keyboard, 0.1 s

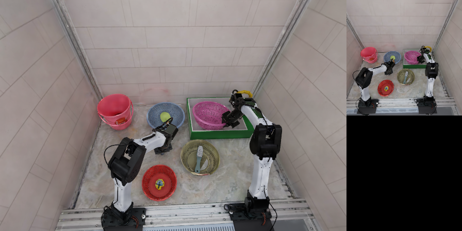R 329 807 603, -26 96 12, -53 -25 81, 12. L -69 876 466, -16 95 27, -94 -6 -35, 26. Camera 909, 0 76 65, 100 -1 0

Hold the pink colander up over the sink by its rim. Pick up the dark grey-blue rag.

R> a6 r7 s4 i3 q2 l2 x12 L> d6 r18 w3 i1 e2 l1 x26
